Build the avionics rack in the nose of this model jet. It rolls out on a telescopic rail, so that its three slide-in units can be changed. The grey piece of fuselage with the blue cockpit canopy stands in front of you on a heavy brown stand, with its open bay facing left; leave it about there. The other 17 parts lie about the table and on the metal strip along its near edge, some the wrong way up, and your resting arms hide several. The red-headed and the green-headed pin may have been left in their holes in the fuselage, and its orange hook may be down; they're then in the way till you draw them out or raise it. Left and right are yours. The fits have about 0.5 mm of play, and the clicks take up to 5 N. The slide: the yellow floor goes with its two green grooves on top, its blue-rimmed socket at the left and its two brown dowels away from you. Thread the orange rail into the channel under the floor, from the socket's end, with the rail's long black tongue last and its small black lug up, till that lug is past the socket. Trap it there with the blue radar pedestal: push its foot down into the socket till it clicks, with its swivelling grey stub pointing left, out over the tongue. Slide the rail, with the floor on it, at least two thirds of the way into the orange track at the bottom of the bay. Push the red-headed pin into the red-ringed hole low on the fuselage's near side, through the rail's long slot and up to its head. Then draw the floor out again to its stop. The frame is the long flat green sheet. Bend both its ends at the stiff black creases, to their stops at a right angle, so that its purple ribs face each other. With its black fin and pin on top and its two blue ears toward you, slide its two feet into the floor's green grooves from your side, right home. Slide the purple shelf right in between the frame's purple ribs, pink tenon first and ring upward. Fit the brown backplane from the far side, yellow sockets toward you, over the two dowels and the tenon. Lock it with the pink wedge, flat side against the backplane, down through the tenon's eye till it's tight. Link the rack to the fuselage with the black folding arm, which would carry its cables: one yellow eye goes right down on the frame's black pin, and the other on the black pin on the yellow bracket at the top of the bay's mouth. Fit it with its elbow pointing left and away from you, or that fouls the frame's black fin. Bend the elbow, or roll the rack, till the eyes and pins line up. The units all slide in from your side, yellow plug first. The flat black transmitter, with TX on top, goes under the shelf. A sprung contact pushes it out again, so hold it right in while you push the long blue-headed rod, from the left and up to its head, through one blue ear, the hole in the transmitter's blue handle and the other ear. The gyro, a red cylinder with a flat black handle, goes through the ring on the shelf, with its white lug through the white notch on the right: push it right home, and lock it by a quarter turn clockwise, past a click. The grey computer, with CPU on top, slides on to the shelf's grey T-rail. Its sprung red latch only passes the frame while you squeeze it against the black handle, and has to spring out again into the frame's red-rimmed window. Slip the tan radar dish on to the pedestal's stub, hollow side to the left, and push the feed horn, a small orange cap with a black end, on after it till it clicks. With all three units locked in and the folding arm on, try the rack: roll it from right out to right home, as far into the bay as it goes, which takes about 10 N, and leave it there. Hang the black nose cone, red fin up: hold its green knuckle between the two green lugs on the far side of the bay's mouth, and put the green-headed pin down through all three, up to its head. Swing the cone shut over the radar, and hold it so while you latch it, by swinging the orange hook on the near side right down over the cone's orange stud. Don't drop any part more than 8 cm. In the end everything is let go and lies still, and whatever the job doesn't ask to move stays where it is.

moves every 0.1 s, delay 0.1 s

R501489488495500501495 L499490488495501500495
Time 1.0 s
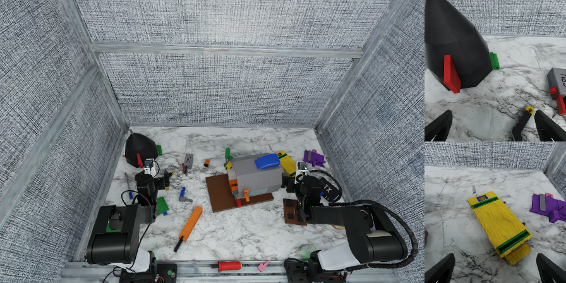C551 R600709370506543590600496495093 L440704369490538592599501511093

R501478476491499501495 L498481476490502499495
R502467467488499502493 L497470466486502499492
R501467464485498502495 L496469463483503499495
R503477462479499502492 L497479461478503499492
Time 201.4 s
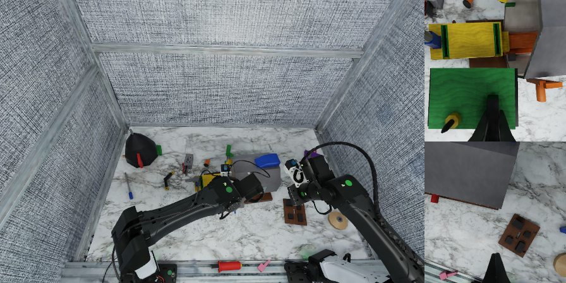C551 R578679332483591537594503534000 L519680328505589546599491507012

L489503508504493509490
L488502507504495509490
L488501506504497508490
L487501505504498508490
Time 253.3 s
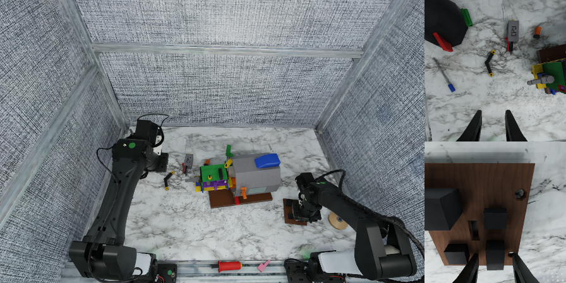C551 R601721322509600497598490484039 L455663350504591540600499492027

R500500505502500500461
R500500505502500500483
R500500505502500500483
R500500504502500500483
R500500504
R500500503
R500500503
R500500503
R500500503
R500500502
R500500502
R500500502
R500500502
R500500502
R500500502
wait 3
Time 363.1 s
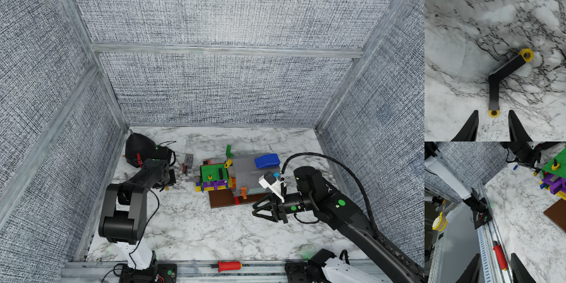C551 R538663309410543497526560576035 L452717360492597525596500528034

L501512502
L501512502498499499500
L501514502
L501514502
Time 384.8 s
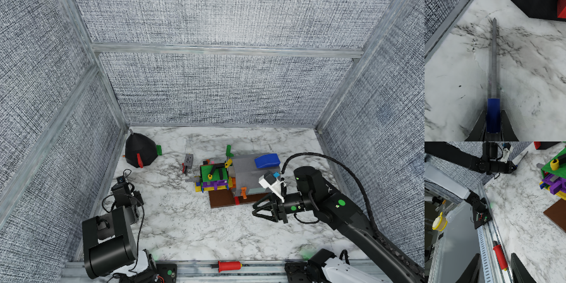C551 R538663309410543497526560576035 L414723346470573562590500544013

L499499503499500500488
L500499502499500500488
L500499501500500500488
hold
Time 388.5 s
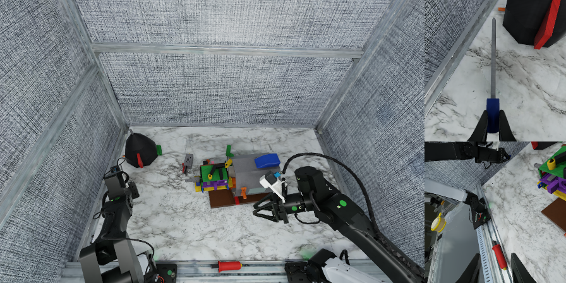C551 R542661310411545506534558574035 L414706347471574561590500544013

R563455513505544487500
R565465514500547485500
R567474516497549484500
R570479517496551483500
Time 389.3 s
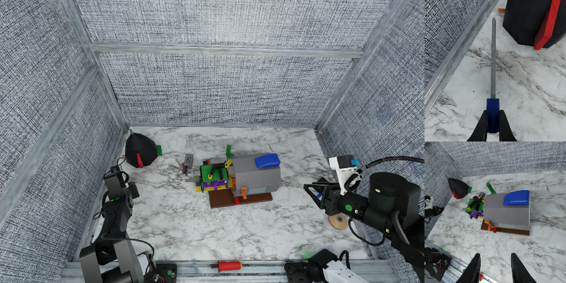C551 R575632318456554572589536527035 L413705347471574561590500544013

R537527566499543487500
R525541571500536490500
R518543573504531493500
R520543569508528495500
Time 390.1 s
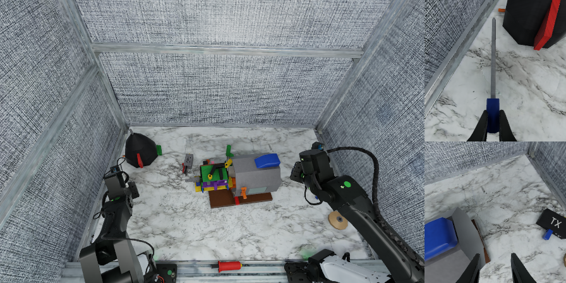C551 R589670354519567572593511465035 L413705347471574561590500544013

R540552532512525494500
R544551520512525494500
R547551512512525493500
R549549500512525492500
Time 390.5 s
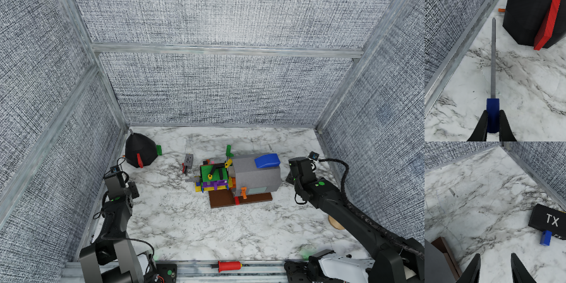C551 R600691359537565567585505448035 L413705347471574561590500544013

R550548492512524492500
R550544480512524491500
R550539472512524491500
R542528474512522492500
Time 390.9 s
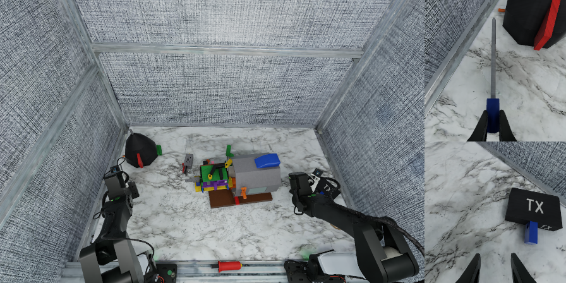C551 R614712353554561558573499432035 L413705347471574561590500544013

R536518479512519492500
R523503491512513494500
R515494497510509495500
R510489501508507496500
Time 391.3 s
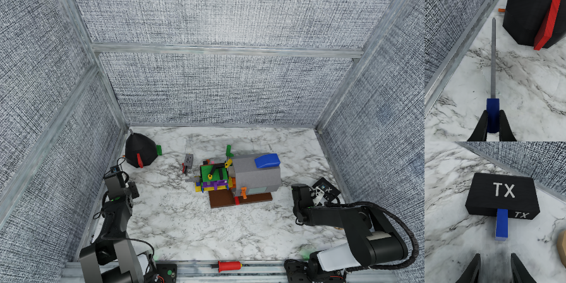C551 R623722346564556552564499423035 L413705347471574561590500544013

R509491499506506496500
R509493497504506496500
R509494497503506496500
R508496496502505497500
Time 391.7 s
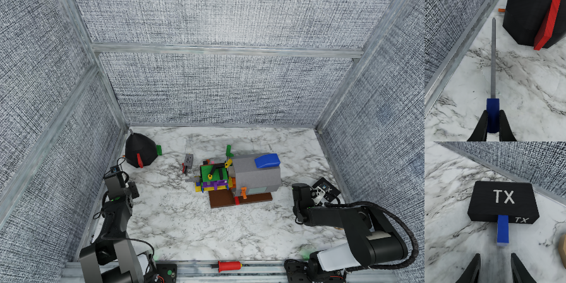C551 R623720347566553554562503422035 L413705347471574561590500544013

R505498496501503497500
R503500497
R501501498
R500502498
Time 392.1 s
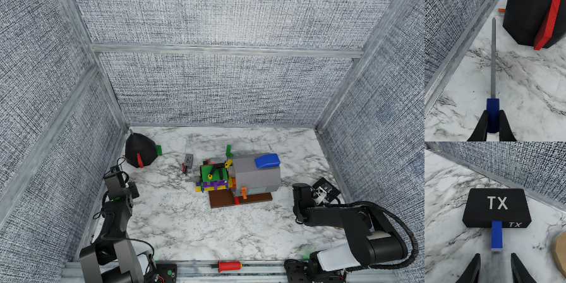C551 R625719347569550552559503419035 L413705347471574561590500544013

R499502499
R499502499
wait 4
R501502502
R503503504
R504505505
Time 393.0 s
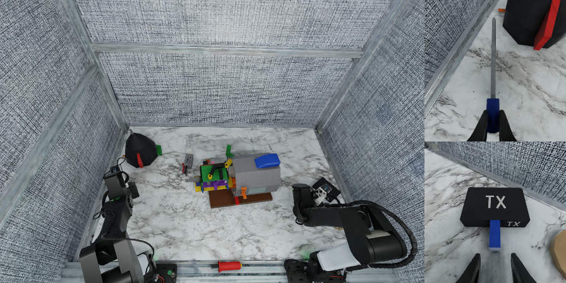C551 R625719346570550552559502419035 L413705347471574561590500544013

R505505506
R505504507
R504504508
R504504509501498502500
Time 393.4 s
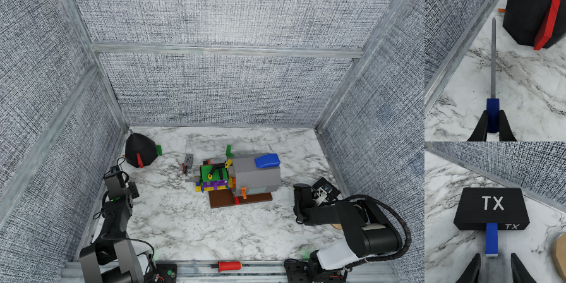C551 R628721347571549550557501418035 L413705347471574561590500544013

R503505509501497503500
R503504510501497503500
R503504511501497502500
R503504511500497502500
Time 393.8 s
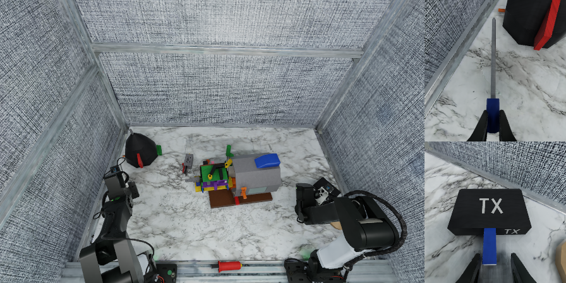C551 R630723348571550550557502418035 L413705347471574561590500544013

R503504511501497502500
R501500511502497502500
R499499511502496502500
R497499509501496502465
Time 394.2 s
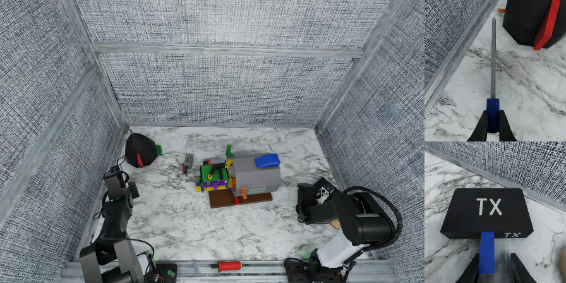C551 R631724349571550550557501418035 L413705347471574561590500544013

R498499508501497502465
R498500507500497501486
R498500506500498501487
R498500506500498501487
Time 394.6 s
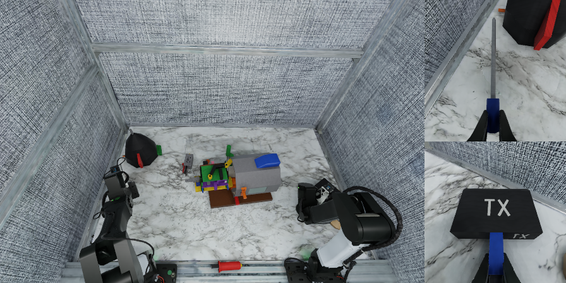C551 R631724349570550551558502418014 L413705347471574561590500544013

R498500506500498501487
R498500505
R499500503
hold
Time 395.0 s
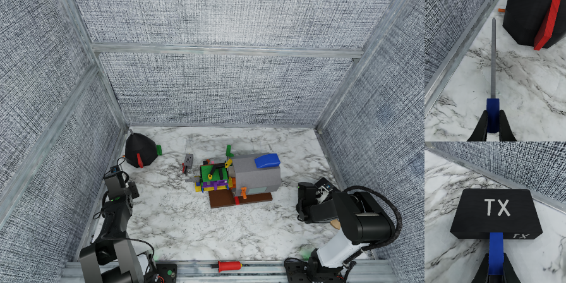C551 R631724350569550552559503419014 L413705347471574561590500544013

hold
hold
R499494500 L504500494499505500490
R499489500 L509500487497511499490
R499484500 L513500482495516498490
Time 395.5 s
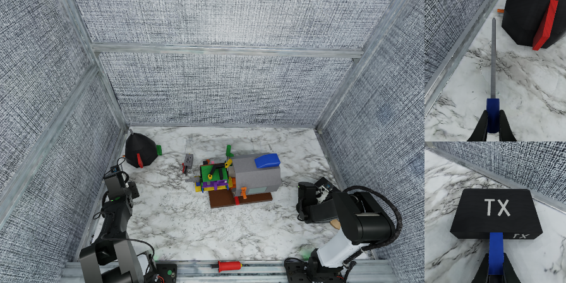C551 R631724351569551552559503419014 L414705347472573562591499542013

R500479500 L516505476492518497490
R499474500 L520510475490520496490
R497472499502501499490 L522510474489522496490
R490469499502499500490 L523508475489522496490
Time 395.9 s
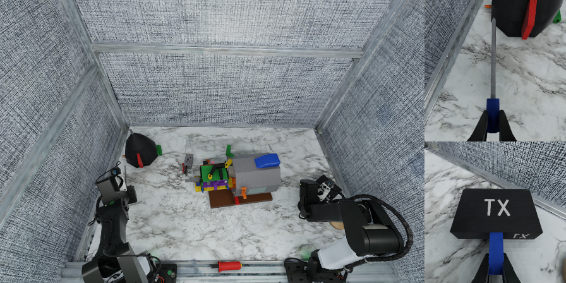C551 R630719351567552553560503420014 L416703342482576563596499529013

R485468498502498500490 L522506475490522496490
R479467499502497501490 L522502477491523496490
R478467498503498501490 L521501477492523495490
R479468496503498501490 L522500477492523495490
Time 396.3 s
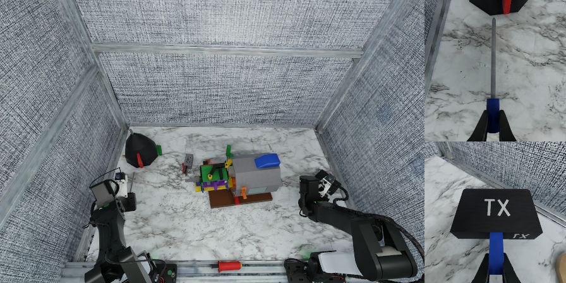C551 R624708353563552558566505425014 L420704335497582557600497509013

R480468495503499501490 L523501476492523495490
R481467495503500501490 L525501476492523494490
R481465495504500500490 L525501475492523494490
R482465495504501500490 L525501474492523493490
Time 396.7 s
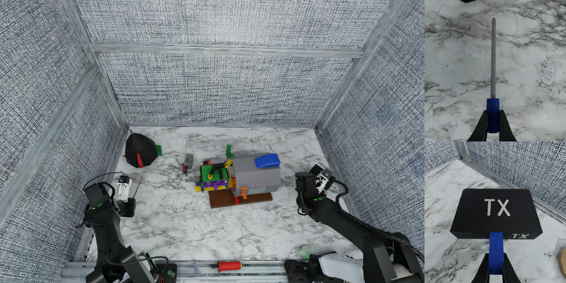C551 R615699354556553563571508430014 L424703330509585552599496490013

R484464494504501500490 L525502473492522493490
R485463494504502499490 L526502473491522492490
R485462494505501499490 L526502473491522492490
R485462494505501499490 L526501474491522491490
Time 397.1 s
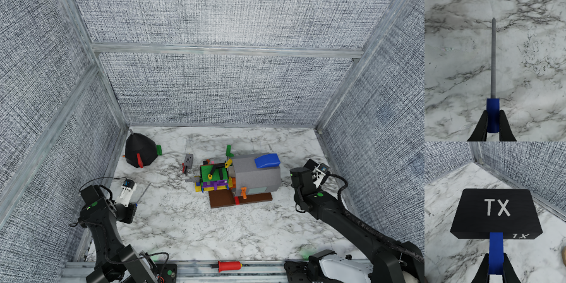C551 R607692354551554567575511434014 L427703325518587545596493474013

R486462494506501499490 L527500475492522491490
R486461494506502499490 L528498478492522491490
R486461494506502500490 L529496480493522490490
R486460494506501500490 L529493485494522490490
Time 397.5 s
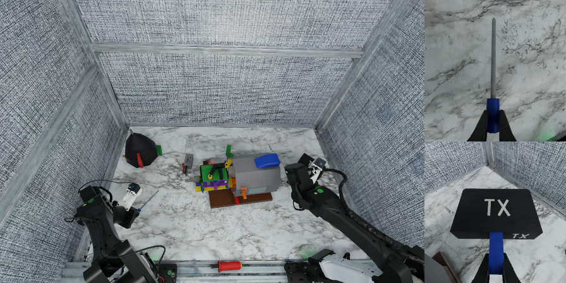C551 R599683355546554571578513439014 L431703320528589535589490457013

R487461493506501499490 L531492488495522489490
R486463492506500499490 L532490492496523489490
R485464490506500498490 L532488495497522488490
R483466488507499498490 L534485499498524487490
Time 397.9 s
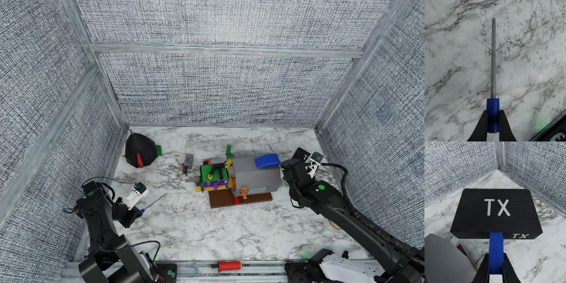C551 R591673354540553575582517445014 L435700320536589528578487439013

R483466487507498498490 L537481502498526486490
R483469484507498498490 L536479502497527484490
R483469482508497498490 L534478499495527482490
R483471479508496498490 L530480495493524481490
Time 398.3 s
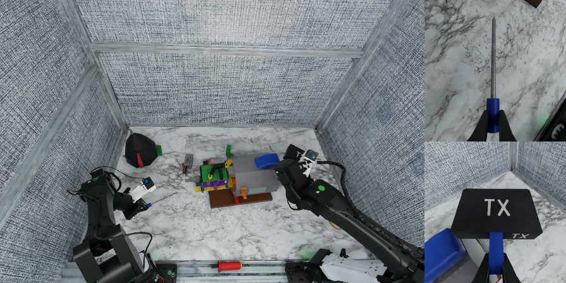C551 R581665351532551580587518453014 L441695326547586519559485421013

R484473476509496498490 L529482492492523480490
R485474474510496498490 L528491497493520480490
R486475473510496498490 L528499503495518481490
R487477472510496497490 L528508509497516481490
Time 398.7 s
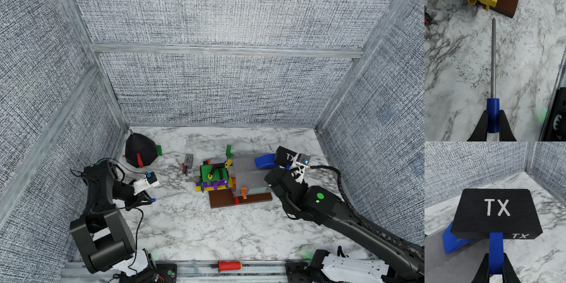C551 R569661343520549585593518468014 L446694331559580504536479409013

R488478472511496498490 L527511513498515482490
R489480471511496498490 L525512518500514483490
R490481472511496498490 L523513522501513484490
R490481473512496498490 L519506512500508487490
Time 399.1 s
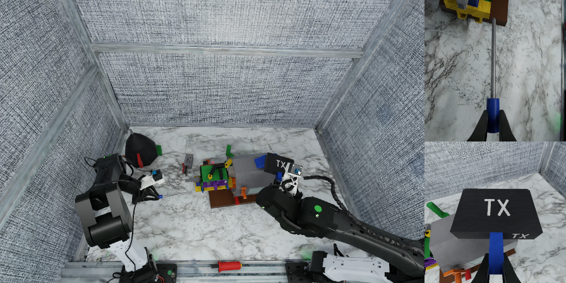C551 R560659333509546588597517481014 L450700339567574496518478404013

R490482474512495498490 L515500502498504490490
R489483474512495497490 L512494494496501491490
R488483475512495497490 L511493491495501492490
R487482476512495498490 L510493490494501492490
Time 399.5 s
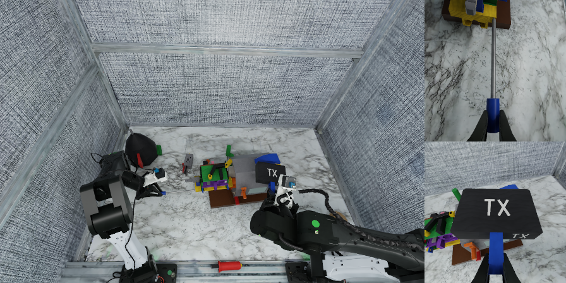C551 R553659324500543590599516493014 L451702342569572496515481403013

R488482476513494498490 L510494490494500492490
R488482476513493498490 L510494490493500493490
R487481477513493499490 L508496490493500494490
R485480478513492499490 L506497491494500496490
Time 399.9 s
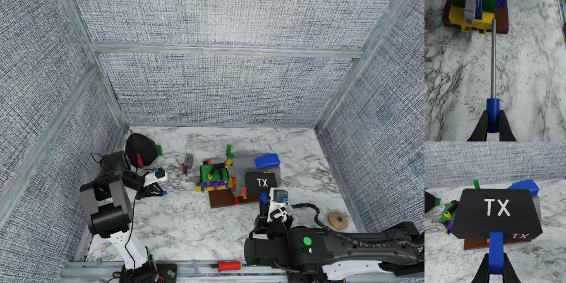C551 R544658314489540591599513506014 L453701341572569496513480403013

R484480478514492499490 L503498494495500498490
R484480478514491499490 L501499496
R483480478514491499490 L500500498
R482481478514490499490
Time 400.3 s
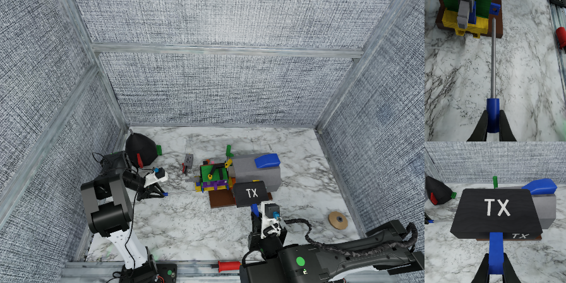C551 R536657304479537590598511518014 L454700340574567492513475404013

R480481478514490499490
R478484479513490499490
R475486480513490500490
R474493485511491499490
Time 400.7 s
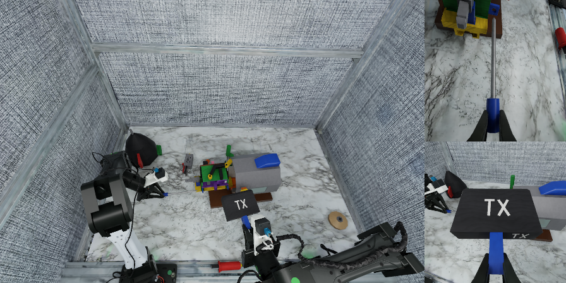C551 R528658295469535588595508530014 L454700339574567492513475404013

R473499489510492499490
R476508499508495499490
R480518505507498498490
R486525512505501498490
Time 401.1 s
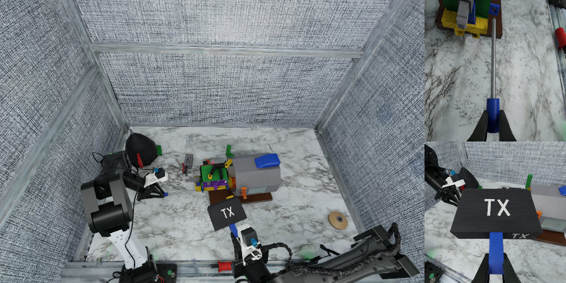C551 R520661291461534586592506539014 L454700339574567492513475404013

R489528518502504498490
R493529521500506499490
R495528522499507499490
R497530522498507499490
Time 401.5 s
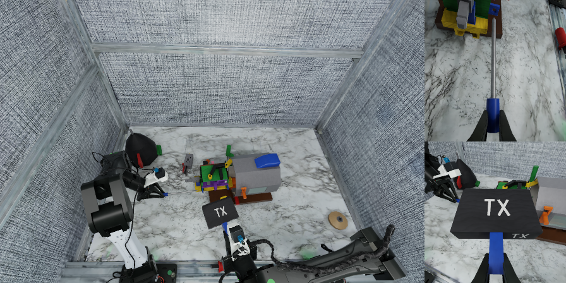C551 R516671296465536587593503536014 L454700339574567492513475404013

R499531522498507499490
R500531523498507499490
R500531522498507499490
R499531523498507499490
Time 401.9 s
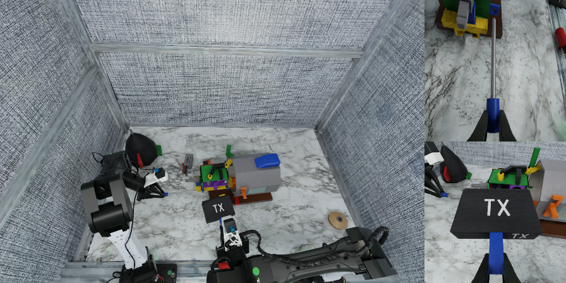C551 R514681303473541587596503529014 L454700339574567492513475404013

R499531522498507499490
R500532523498508499490
R500531522498508499490
R501531522498508499490
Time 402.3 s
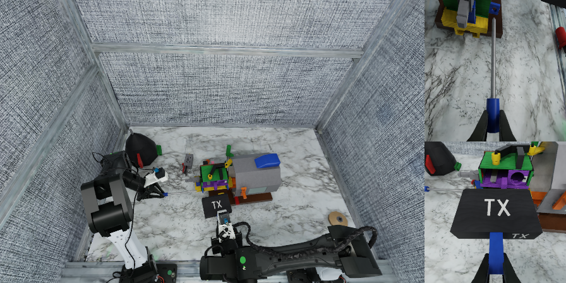C551 R512694311481547586598502521014 L454700340574567492513475404013

R501531522498508500490
R502519516499506500490
R503508509501504501490
R503498503502502502490
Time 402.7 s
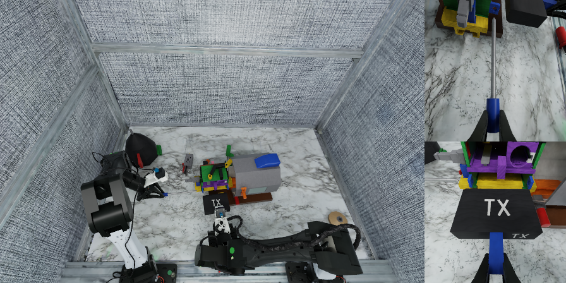C551 R512702316486552585599500516014 L454700340574567492513475404013

R504495502503502502490
R505495502503502501490
R506495502504502500490
R506495502504502500490
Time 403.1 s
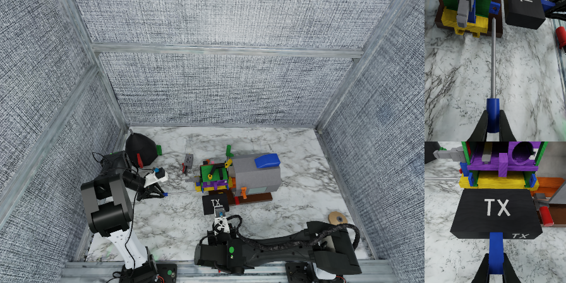C551 R511703316486552584599502515014 L454700340574567492513475404013

R506495502504502500490
R506495502504502500490
R504494502503501500490
R503495502
R502495501
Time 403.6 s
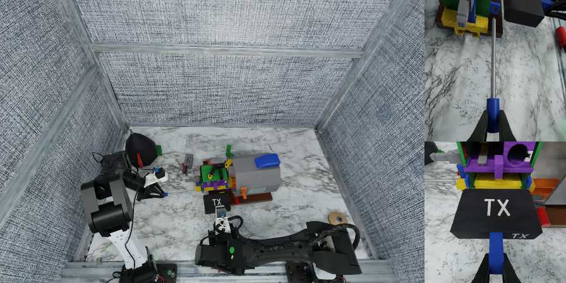C551 R512703317487550586599501514014 L454700340574567492513475404013

R501496500
R500497500
hold
hold
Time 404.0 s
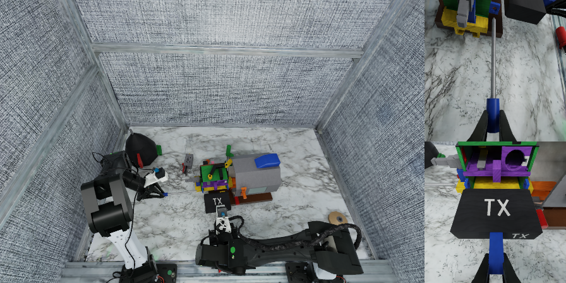C551 R512701317487549586599502514014 L454700340574567492513475404013

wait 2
R500501503
R499502506
R499502508
R498501508
R497501505
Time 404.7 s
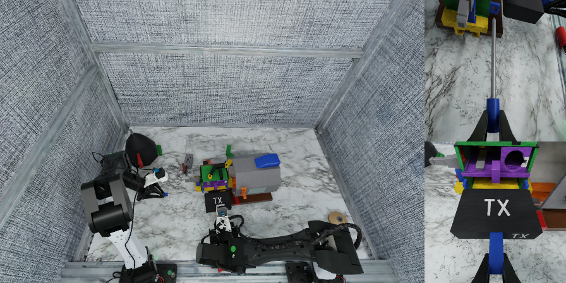C551 R513702318488549586599500514014 L454700340574567492513475404013

R496501502
R496501501
R497501501
R497501501
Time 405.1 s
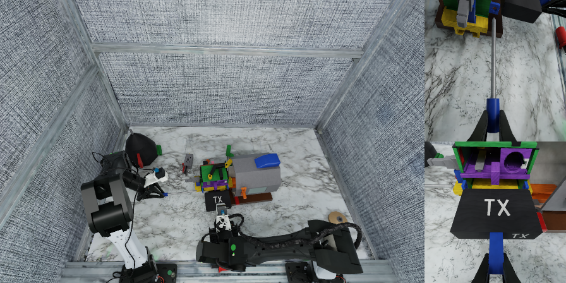C551 R513702319488549586599500514014 L454700340574567492513475404013

R497501501
R498501500
R498501500
R499502499
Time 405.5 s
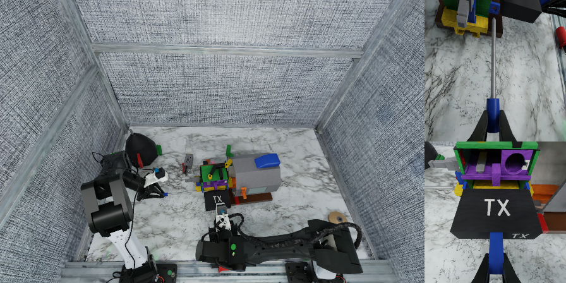C551 R512702319487548587599501514014 L454700340574567492513475404013

R499502499
R499502499
hold
hold
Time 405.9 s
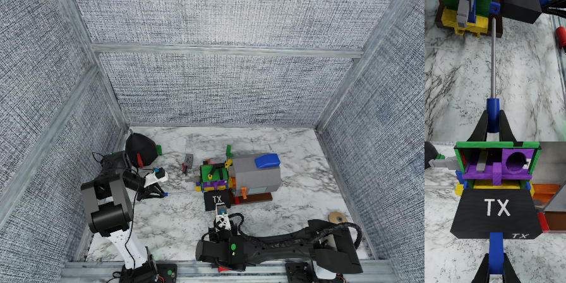C551 R512702319487549586599501514014 L454700340574567492513475404013

hold
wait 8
R500501502
R500501504
R500501505
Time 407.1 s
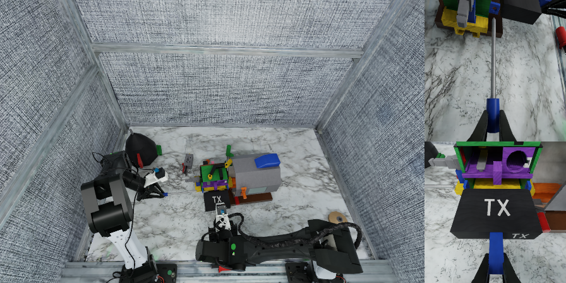C551 R512702319487549586599502514014 L454700340574567492513475404013

R500501504
R499501503
R499502502
R500502502
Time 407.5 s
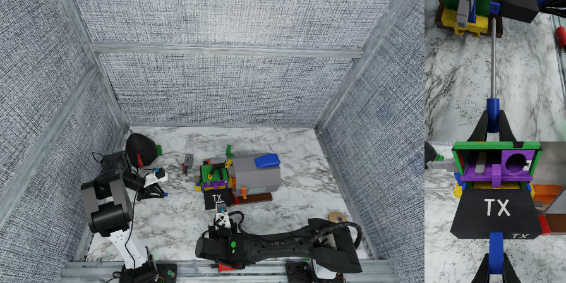C551 R512702321487549586599502514014 L454700340574567492513475404013

R500502502
R500502502
R499501503
R499501503
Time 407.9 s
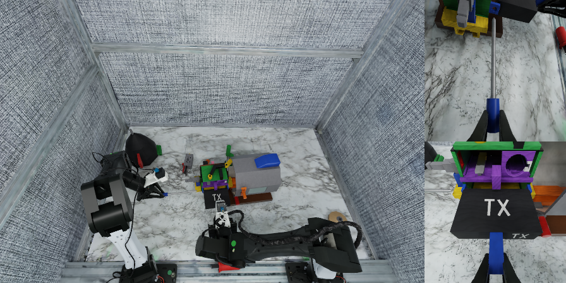C551 R512702321487549586599502514014 L454700340574567492513475404013

R499501504
R499502504
R499502505
R499502503
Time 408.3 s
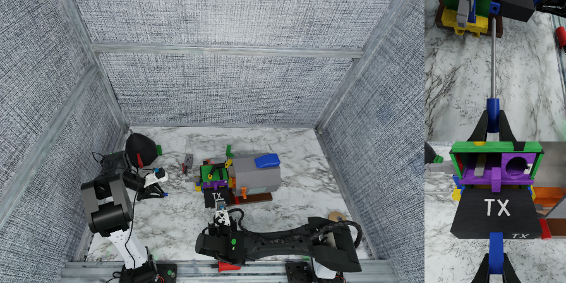C551 R512702323487549586599502514014 L454700340574567492513475404013

R499503501
R499502500
R499502500
R500503500
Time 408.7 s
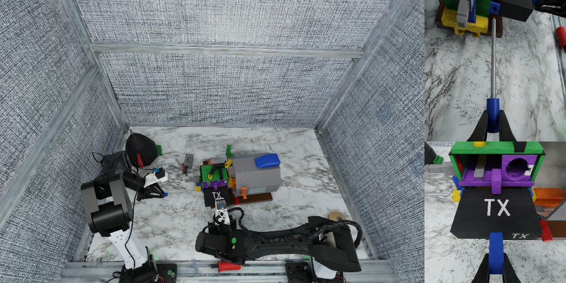C551 R512702323487549586599502514014 L454700340574567492513475404013

R500503500
R500502499
R499501500
hold
